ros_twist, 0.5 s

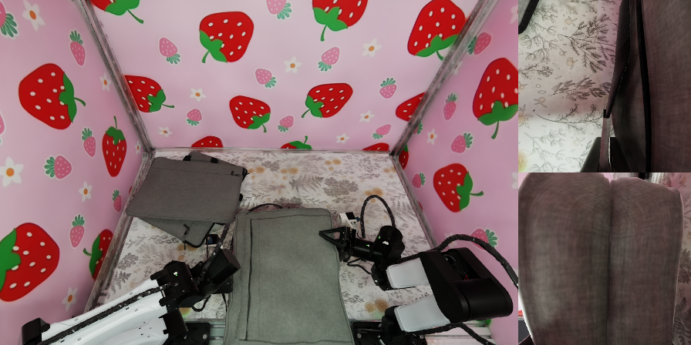R 239 -126 146, 30 95 -6, -2 -6 -100, 58. L 139 172 118, 44 -20 -88, -2 -98 21, 6. Camera -115 84 879, 65 -2 -76, -1 -100 2

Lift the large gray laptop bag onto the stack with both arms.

right_twist: {linear: {x: 0.000, y: 0.000, z: -0.004}, angular: {x: 0.00, y: 0.00, z: 0.01}}
right_gripper: {position: 0.018}
left_twist: {linear: {x: -0.001, y: -0.001, z: -0.004}, angular: {x: 0.00, y: 0.00, z: 0.00}}
left_gripper: {position: 0.000}
